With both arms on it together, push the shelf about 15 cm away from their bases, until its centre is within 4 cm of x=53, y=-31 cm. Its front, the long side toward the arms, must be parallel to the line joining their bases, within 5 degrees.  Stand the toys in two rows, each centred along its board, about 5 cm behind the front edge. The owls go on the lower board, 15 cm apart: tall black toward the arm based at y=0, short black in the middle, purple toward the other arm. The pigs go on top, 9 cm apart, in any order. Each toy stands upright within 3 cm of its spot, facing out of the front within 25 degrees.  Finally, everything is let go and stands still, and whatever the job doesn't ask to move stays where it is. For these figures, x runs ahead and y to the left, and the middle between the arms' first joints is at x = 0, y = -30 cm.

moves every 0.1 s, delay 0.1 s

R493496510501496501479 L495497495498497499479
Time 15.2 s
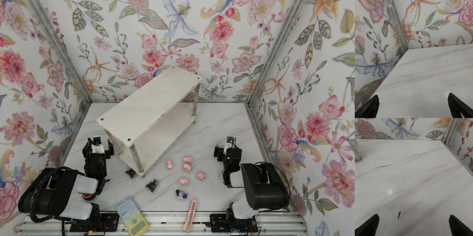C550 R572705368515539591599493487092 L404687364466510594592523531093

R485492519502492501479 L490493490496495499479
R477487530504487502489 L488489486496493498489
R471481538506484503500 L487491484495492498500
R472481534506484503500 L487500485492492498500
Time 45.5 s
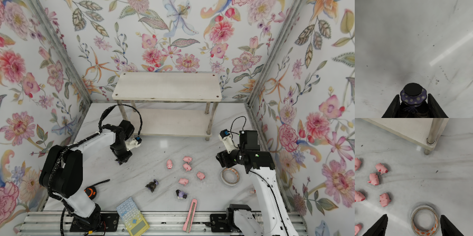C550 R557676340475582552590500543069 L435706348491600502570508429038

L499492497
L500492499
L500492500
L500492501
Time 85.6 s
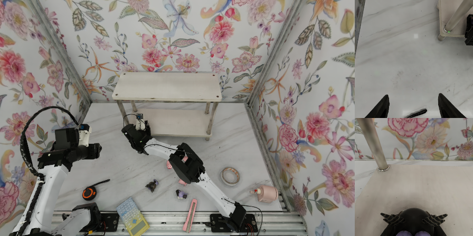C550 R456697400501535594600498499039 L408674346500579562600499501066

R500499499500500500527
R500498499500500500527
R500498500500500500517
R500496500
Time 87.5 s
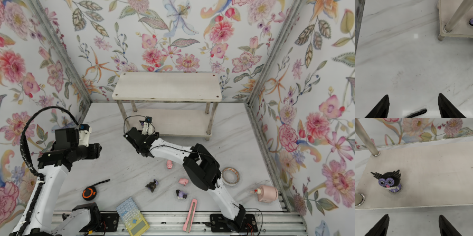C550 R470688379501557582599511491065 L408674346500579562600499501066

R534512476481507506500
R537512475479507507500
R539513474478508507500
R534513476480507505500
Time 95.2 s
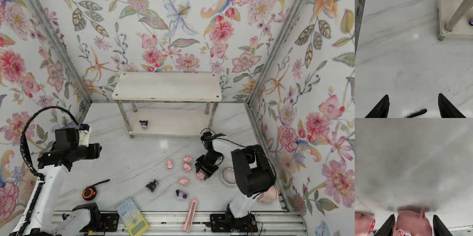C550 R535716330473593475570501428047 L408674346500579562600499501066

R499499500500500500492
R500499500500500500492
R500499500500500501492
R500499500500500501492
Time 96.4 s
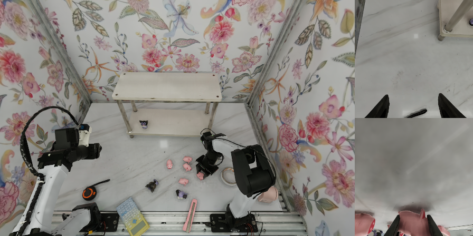C550 R535715329473593474570500428034 L408674346500579562600499501066

R500469502
R500464502
R501472499
R501482497
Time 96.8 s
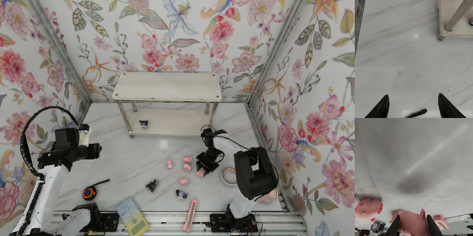C550 R534708331473593476570502428034 L408674346500579562600499501066

R501491496
R501493498
R500493500
R500493501
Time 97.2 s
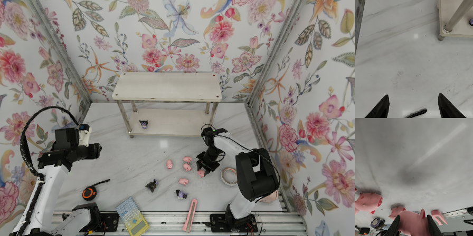C550 R535707329473593474570500428034 L408674346500579562600499501066

R499494501
R499495502
R500497501
hold
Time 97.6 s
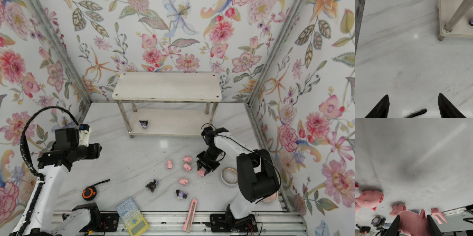C550 R535705330473593475570501428034 L408674346500579562600499501066

hold
hold
R489489507506496498500
R478478514512493497500
R469474520517490495500
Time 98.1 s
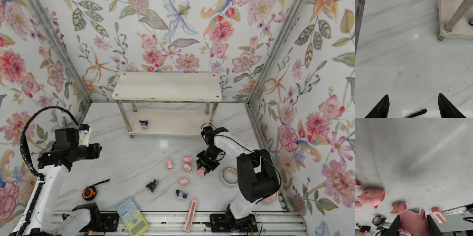C550 R532702331474594478572504431033 L408674346500579562600499501066

R467477521518490493500
R475487518515493492500
R474494520515494491500
R471499522515494491500
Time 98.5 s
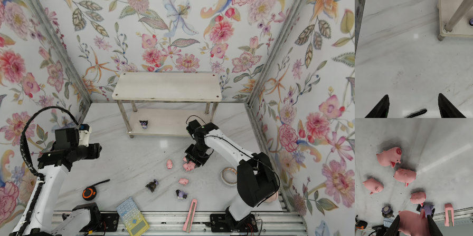C550 R520694335479597491580512442033 L408674346500579562600499501066

R470502524515494492500
R467506526517494492500
R465507528519494492500
R467507527518495493500
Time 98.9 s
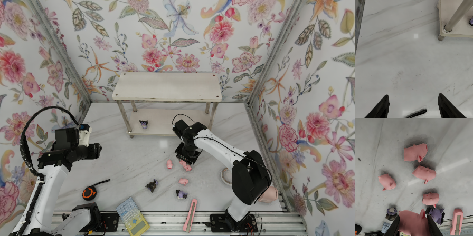C550 R510693338486599502587513452033 L408674346500579562600499501066

R463507528520494494500
R462508529522494494500
R466508527520495495500
R462508526522494495500
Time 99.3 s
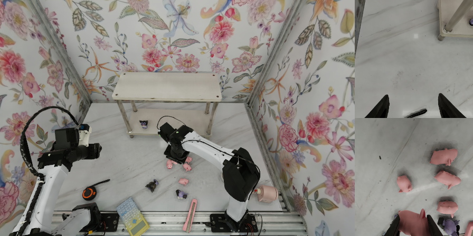C550 R498694341490598515592515464033 L408674346500579562600499501066

R460508527524494495500
R466507526521495496500
R462507524522495497500
R461507525524495496500
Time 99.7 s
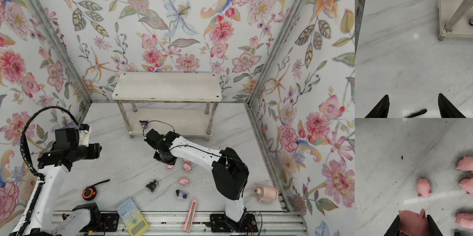C550 R488697343493596528595515474033 L408674346500579562600499501066

R457507525527494496500
R455508522528492496500
R458507521527492497500
R460504523527493498500
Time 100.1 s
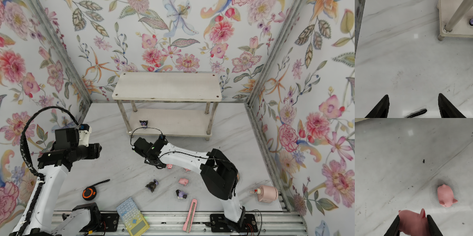C550 R477700345494589545598514486033 L408674346500579562600499501066

R462502524526494498500
R463500523526494498500
R464499521525495499500
R466499519524495499500
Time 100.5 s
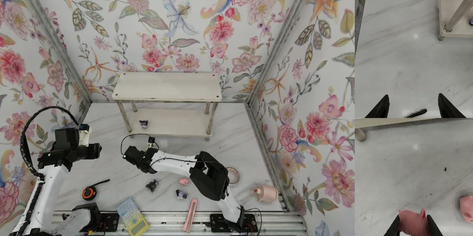C550 R468703347492581559599511498033 L408674346500579562600499501066

R467498518523495499500
R468498516522496499500
R470497515521497499500
R471496514520497499500
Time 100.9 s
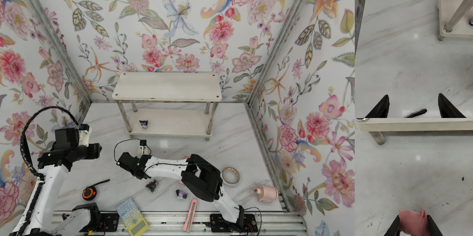C550 R460704348490572569599508507033 L408674346500579562600499501066

R474496512520497499500
R475496511519498500500
R477497510518499500500
R477497509518499500500
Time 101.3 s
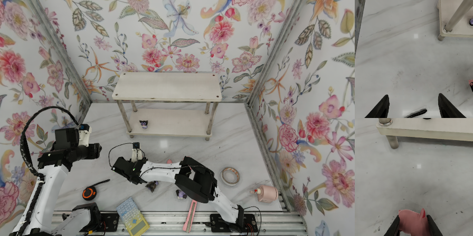C550 R454705348487564575599503514033 L408674346500579562600499501066

R478497509518500500500
R479497508517500500500
R480498507517500500500
R481498506516500501500
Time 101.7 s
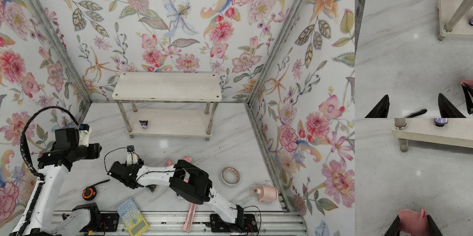C550 R449706348486557581598498518033 L408674346500579562600499501066

R483499505516501501500
R483499504515502501500
R485500505514502502500
R487501505513502502500
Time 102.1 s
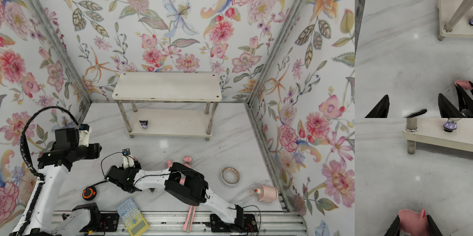C550 R445708347485551584598494521033 L408674346500579562600499501066

R492502505512503503500
R494504506510504503500
R496506505509504503500
R497508505507504503500
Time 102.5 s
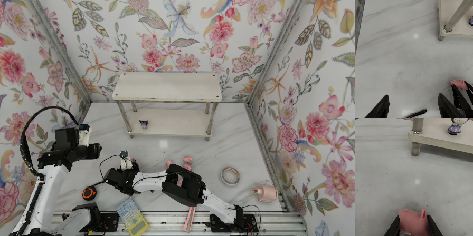C550 R443709348485548586597493521033 L408674346500579562600499501066

R497508505507503503500
R497509504507503503500
R498510504507503504500
R499511504506504503500
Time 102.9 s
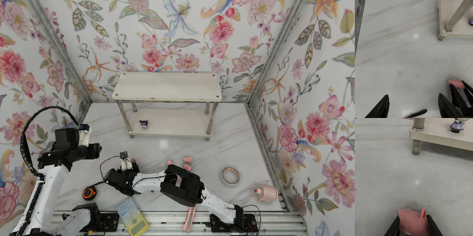C550 R442711348484547587597494521033 L408674346500579562600499501066

R501512503506504502500
R502513503506504502500
R501510503506504502500
R501507503506504503500
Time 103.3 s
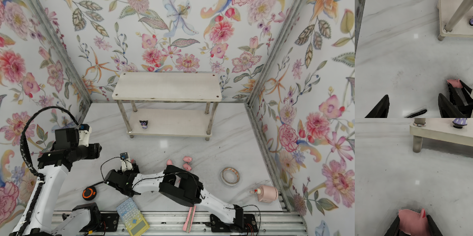C550 R442713348484547587597493521033 L408674346500579562600499501066

R501506503506504502500
R501505503506504502500
R502505503506504502500
R501505503506504502500
R501504503505503502500
